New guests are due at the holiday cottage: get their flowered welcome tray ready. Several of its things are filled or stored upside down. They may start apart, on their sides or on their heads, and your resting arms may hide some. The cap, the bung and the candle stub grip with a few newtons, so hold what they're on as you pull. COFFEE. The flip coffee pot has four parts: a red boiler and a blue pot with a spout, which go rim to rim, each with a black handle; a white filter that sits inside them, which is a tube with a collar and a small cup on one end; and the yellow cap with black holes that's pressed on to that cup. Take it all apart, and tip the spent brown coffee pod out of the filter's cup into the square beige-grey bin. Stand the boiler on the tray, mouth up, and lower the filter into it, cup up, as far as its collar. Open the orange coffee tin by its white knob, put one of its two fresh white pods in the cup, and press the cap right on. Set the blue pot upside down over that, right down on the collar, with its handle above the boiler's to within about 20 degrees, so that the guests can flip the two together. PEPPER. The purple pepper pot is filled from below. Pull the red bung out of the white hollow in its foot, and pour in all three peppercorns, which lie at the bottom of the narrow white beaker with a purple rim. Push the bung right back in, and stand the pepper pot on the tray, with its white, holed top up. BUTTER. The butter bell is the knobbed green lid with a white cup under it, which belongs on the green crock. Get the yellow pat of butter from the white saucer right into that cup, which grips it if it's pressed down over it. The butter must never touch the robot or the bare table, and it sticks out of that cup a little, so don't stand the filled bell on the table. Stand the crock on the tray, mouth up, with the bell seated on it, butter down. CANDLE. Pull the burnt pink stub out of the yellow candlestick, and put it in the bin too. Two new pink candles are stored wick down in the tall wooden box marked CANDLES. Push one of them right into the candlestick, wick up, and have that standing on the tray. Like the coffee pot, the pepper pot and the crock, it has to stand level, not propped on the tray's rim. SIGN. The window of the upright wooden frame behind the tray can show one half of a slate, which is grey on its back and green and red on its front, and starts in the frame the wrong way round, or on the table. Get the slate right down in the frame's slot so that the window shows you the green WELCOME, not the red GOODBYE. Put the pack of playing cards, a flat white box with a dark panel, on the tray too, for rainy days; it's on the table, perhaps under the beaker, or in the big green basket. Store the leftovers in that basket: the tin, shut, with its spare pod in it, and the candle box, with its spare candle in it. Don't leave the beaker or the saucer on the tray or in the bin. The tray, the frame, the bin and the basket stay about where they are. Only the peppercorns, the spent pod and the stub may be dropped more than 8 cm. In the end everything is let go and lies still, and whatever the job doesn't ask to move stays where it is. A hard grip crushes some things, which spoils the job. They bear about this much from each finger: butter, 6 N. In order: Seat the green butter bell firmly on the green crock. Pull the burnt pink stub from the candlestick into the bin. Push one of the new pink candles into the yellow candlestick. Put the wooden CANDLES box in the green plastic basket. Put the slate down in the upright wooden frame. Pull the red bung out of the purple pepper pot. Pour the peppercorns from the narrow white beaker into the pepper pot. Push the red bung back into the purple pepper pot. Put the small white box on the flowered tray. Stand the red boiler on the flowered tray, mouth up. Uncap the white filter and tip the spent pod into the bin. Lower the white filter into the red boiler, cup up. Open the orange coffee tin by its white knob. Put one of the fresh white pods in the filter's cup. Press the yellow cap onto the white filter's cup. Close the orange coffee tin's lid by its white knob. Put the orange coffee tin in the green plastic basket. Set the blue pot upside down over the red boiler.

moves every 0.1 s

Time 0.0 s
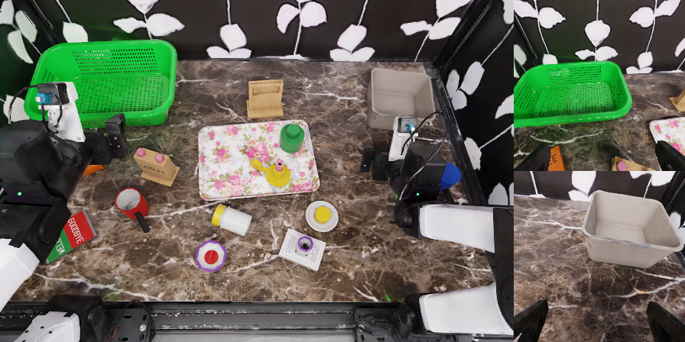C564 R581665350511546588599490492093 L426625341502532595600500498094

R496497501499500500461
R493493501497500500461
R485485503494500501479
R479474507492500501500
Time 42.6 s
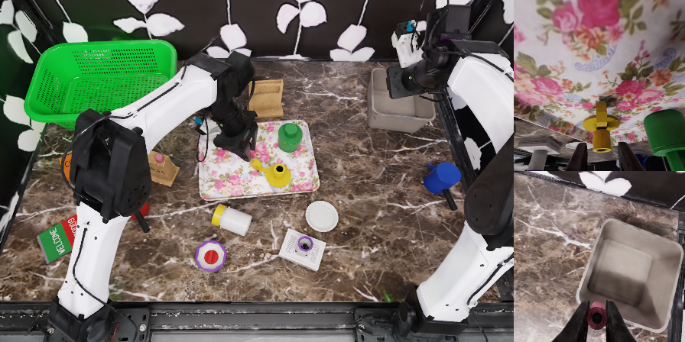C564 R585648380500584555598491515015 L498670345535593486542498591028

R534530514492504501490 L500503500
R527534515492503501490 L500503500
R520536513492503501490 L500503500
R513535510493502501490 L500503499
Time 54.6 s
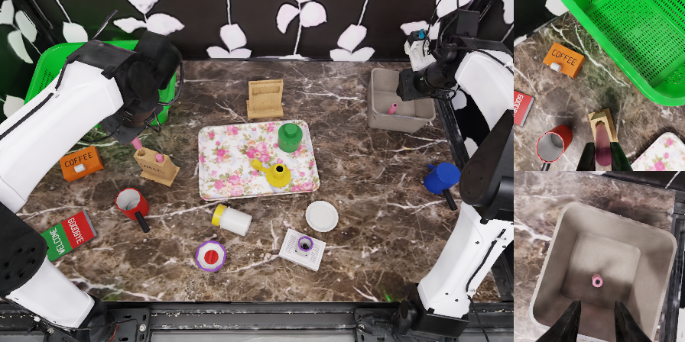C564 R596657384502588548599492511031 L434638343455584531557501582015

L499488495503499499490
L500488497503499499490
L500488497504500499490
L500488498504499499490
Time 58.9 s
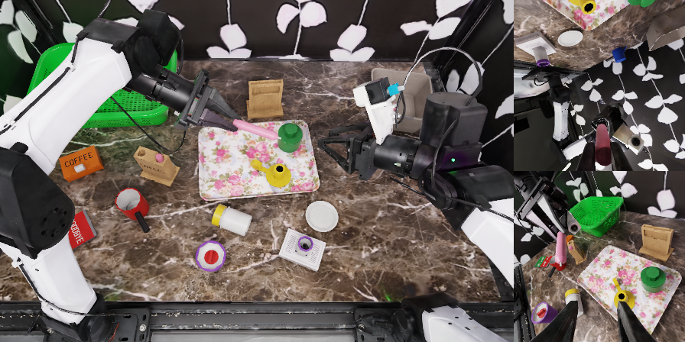C564 R530623327421538549561538569037 L493624334586547481536469588015

R476480492505494511500 L506481499500501482490
R478481493505494510500 L503478499501501486490
R476481492506493510500 L501480498500501488490
R481485493505495508500 L500483497499501490490
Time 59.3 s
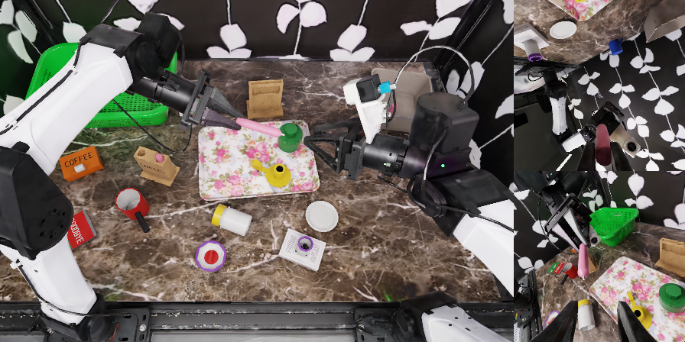C564 R523618326416529546554539574037 L494623335589541481534466588015

R484489495503496507500 L500484496499501491490
R486490497503497506500 L500487496499501492490
R487492497502497505500 L501490496499501494490
R489494497502497505500 L501494497499501496490
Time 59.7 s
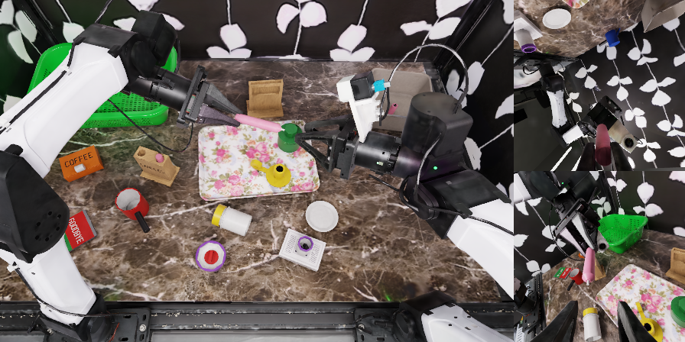C564 R519615325413523544550540577037 L494619334591536481533464588015

R490495497502497504500 L501498499
R490495497502497504500
R490495497502497504500
R492496497501498503500 L499503500
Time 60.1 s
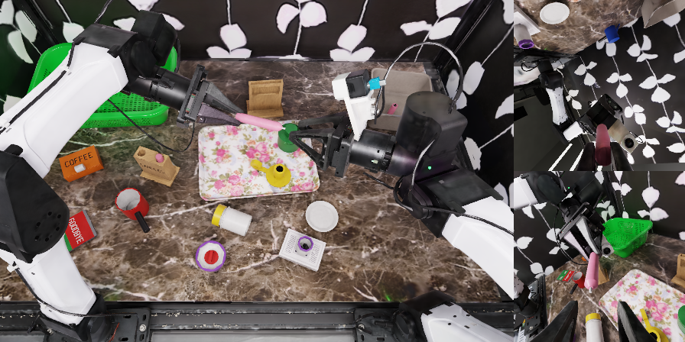C564 R517614326412520543547540579037 L494618334592534480532464588015

R495497497501498503500 L499503500
R497499496 L500503500
R498500497 L500502500
R498501496
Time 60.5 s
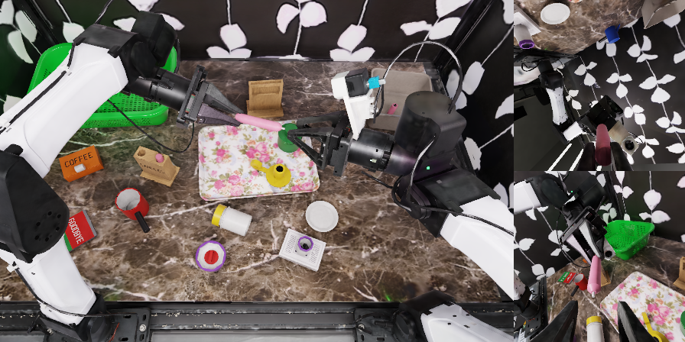C564 R516613326411518542546540579037 L494618334592534480532464588015

R498501496
R498501496
R499499497
R499498498
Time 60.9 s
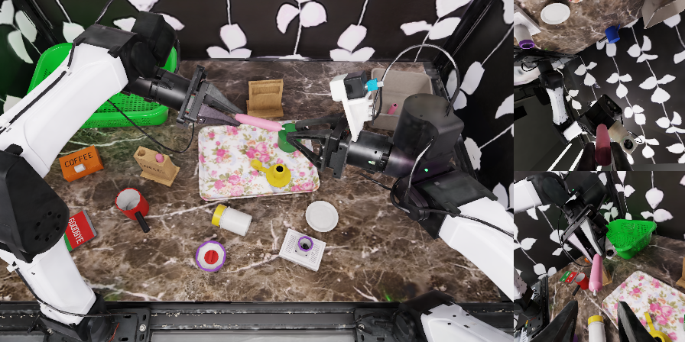C564 R516614325411518541545541579037 L494619334592534480532465588015

R500498499
hold
hold
hold
R492500503
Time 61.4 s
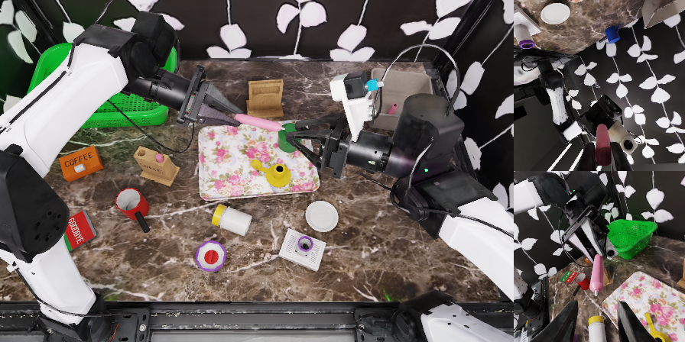C564 R515614325411518541545541580037 L494619334592534480532465588015

R483502507
R476504512
R476505517500503499500
R481499519501504500500
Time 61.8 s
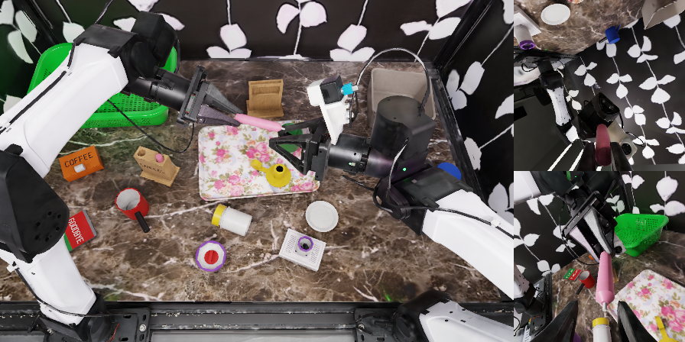C564 R508618325409520537542543580037 L494619334592534480532465588015

R484492519503505501500
R487490518504505501500
R489492517503504501500
R491493515503504501500
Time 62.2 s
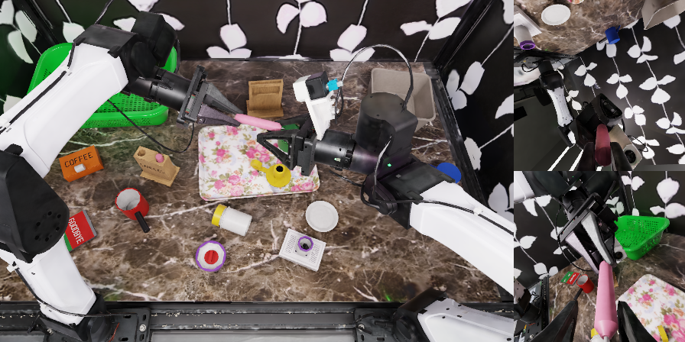C564 R503618327410519538543542580037 L494619334592534480532465588015

R494493514502504501500
R494493512502503501500
R493493513502503501500
R491493513502503500500
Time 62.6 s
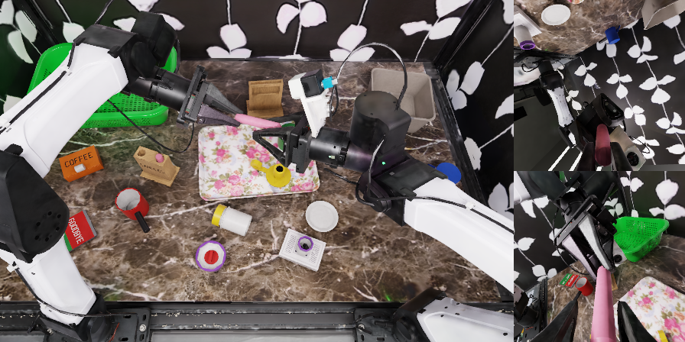C564 R501618329410519539543542580037 L494619334592534480532465588015

R493494512502503500500
R496493511502503500500
R498494510502503500500
R499494509502503500500
